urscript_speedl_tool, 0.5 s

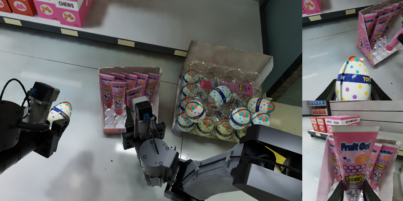R 12 575 316, -31 11 95, 95 -2 31, 29. L -165 553 269, 34 58 74, 90 1 -43, 49. Camera 700, 8 86 51, 100 -10 0

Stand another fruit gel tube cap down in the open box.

speedl(in_tool([-0.016, 0.001, 0.023, 0.01, 0.01, 0.00]), a=5) # right
rq_move(190) # right
speedl(in_tool([0.000, 0.000, 0.000, 0.00, 0.00, 0.00]), a=5) # left
rq_move(138) # left
